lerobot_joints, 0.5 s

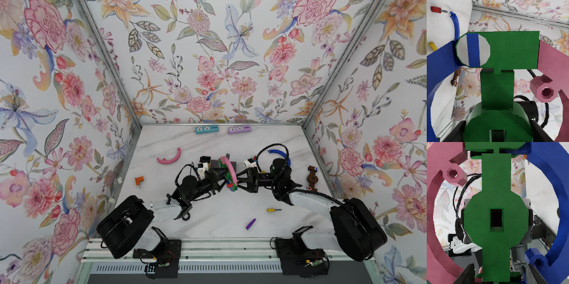R joints 25 77 29 36 -64 88, 223 -34 200, 2 100 -10, -16 -9 -98, 46. L joints -41 81 22 58 18 -101, 257 9 194, 51 -86 -1, 16 8 98, 54. Camera -128 70 892, 63 -1 -77, -1 -100 0
{"right_j1.pos": 24.8, "right_j2.pos": 77.0, "right_j3.pos": 29.5, "right_j4.pos": 35.5, "right_j5.pos": -63.6, "right_j6.pos": 88.4, "right_grip.pos": 49, "left_j1.pos": -41.5, "left_j2.pos": 81.0, "left_j3.pos": 21.9, "left_j4.pos": 57.8, "left_j5.pos": 17.6, "left_j6.pos": -100.7, "left_grip.pos": 57}

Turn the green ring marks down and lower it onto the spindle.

{"right_j1.pos": 26.4, "right_j2.pos": 78.2, "right_j3.pos": 30.8, "right_j4.pos": 36.8, "right_j5.pos": -63.5, "right_j6.pos": 88.9, "right_grip.pos": 48, "left_j1.pos": -41.7, "left_j2.pos": 80.9, "left_j3.pos": 21.9, "left_j4.pos": 58.3, "left_j5.pos": 18.3, "left_j6.pos": -100.7, "left_grip.pos": 13}
